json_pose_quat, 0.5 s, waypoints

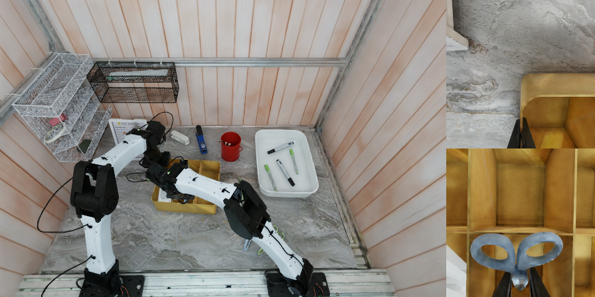R 319 85 70, 40 -6 -91, -8 -100 3, 20. L 439 199 73, 19 -3 -98, -9 -100 1, 3. Camera -124 -59 878, 64 -1 -77, -1 -100 0
{"right": {"position": [0.319, 0.085, 0.070], "rotation": [0.022, 0.978, -0.036, 0.206], "gripper": 0.020}, "left": {"position": [0.439, 0.199, 0.073], "rotation": [0.010, 0.994, -0.046, 0.096], "gripper": 0.003}}

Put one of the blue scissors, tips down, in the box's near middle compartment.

{"right": {"position": [0.318, 0.091, 0.058], "rotation": [0.019, 0.975, -0.042, 0.218], "gripper": 0.032}, "left": {"position": [0.433, 0.200, 0.069], "rotation": [0.002, 0.995, -0.051, 0.086], "gripper": 0.000}}
